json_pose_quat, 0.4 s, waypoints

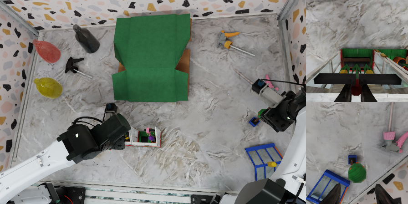R 305 -453 137, 16 15 -98, 70 -71 1, 55. L 228 50 111, 23 0 -97, -2 -100 0, 14. Camera 146 -210 844, 27 18 -95, 4 -98 -17
{"right": {"position": [0.305, -0.453, 0.137], "rotation": [0.039, -0.919, -0.377, -0.103], "gripper": 0.055}, "left": {"position": [0.228, 0.050, 0.111], "rotation": [0.001, -0.993, 0.011, -0.115], "gripper": 0.014}}

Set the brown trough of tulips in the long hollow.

{"right": {"position": [0.305, -0.454, 0.137], "gripper": 0.056}, "left": {"position": [0.226, 0.049, 0.110], "rotation": [-0.002, -0.993, 0.011, -0.116], "gripper": 0.000}}
